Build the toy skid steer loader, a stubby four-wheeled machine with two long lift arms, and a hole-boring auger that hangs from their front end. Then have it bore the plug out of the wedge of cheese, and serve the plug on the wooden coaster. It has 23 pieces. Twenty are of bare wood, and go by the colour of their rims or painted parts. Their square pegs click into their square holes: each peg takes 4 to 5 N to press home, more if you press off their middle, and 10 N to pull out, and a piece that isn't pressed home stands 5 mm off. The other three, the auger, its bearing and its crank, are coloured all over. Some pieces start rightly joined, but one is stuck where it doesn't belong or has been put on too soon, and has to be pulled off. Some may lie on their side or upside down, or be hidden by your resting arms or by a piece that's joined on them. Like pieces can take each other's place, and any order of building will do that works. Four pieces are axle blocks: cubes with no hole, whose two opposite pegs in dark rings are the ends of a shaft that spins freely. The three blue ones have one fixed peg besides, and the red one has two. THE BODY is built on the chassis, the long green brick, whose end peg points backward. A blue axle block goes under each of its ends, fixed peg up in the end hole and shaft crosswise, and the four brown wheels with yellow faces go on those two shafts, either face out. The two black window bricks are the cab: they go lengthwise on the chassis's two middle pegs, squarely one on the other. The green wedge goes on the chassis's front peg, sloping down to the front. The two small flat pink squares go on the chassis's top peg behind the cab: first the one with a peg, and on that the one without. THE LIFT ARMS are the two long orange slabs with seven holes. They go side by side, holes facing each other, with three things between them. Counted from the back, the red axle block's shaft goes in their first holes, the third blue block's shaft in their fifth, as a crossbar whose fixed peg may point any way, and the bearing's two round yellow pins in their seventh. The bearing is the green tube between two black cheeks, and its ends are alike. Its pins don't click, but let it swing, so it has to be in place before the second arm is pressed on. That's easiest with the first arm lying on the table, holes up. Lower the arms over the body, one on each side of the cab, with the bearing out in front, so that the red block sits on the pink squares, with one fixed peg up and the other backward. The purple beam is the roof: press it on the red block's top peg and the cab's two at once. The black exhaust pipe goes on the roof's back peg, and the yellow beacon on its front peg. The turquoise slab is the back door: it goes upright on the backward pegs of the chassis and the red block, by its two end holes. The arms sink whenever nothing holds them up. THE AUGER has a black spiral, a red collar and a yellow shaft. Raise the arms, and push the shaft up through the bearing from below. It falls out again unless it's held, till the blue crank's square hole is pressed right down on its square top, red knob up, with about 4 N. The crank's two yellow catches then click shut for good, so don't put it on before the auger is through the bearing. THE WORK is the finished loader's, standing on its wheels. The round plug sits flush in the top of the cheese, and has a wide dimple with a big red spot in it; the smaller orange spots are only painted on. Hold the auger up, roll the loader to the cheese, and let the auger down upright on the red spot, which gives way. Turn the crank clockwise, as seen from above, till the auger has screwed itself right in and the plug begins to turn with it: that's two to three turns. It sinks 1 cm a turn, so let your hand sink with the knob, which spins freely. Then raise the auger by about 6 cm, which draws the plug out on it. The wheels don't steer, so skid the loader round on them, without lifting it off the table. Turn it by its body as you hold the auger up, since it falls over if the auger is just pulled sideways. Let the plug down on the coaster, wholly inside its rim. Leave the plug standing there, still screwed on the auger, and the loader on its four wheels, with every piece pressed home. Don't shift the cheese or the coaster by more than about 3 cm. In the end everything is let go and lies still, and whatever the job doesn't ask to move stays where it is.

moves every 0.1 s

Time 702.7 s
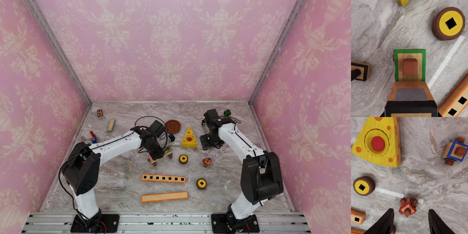C550 R542692362493598519597501525050 L480702356525596514550500413031

L499503501
L499503501
L499503500
L499503500
L499502500
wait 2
L500502501
L500503501
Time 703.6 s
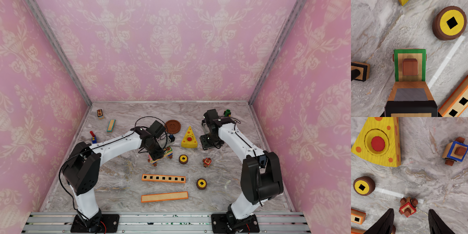C550 R542692362493598519597501525050 L480703356525596514550500413031

L499506499
L498507498499500501490
L497509497
L496509497
L495511496498500502490
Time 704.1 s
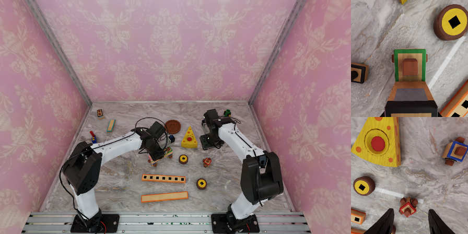C550 R542692362493598519597501525050 L480705356525596514550500413031

L495512495497500503490
L495511495497500503490
L495511495497500503490
L495511495497500503490
L495511495497500503490
L495511495497500503490
L495511495497500503490
L495511495497500503490
L495510495497500503490
L495510495497500503490
L495511495497500503490
L495511495497500503490
L495510495497500503490
L495511495497500503490
L495510495497500503490
L495510495497500503490
L498506498499500501490
L501500501500500500490
L500486501
L500471500
L501467499498495494490
L502464500496489487490
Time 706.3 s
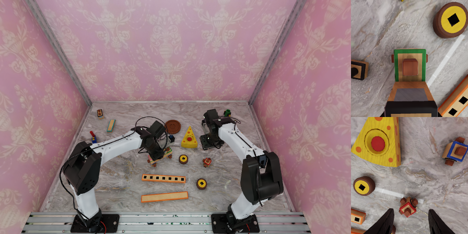C550 R542692362493598519597501525050 L479703355524596512551498414031

L504464499495485481490
L505460497495483477490
L507458495495482474490
L511457495496482472490
L514458495496482471490
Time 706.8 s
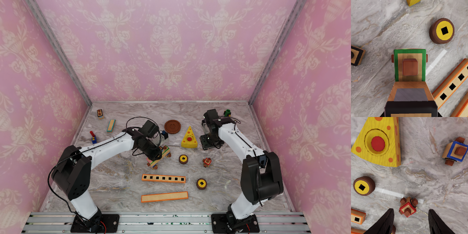C550 R542692362493598519597501525050 L478699352538592509567480428031

L515459496496481471490
L516459496496481471490
L516460496497481471490
L516459496497482470490
L516459496498482470490
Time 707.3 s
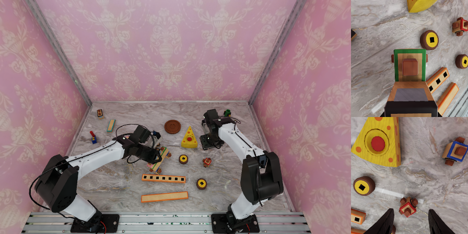C550 R542692362493598519597501525050 L479696346555583512576457451031

L516459497498482469490
L517459497499482469490
L518459497499482469490
L518458498500482469490
R489503497498499499500 L520458497500483468490
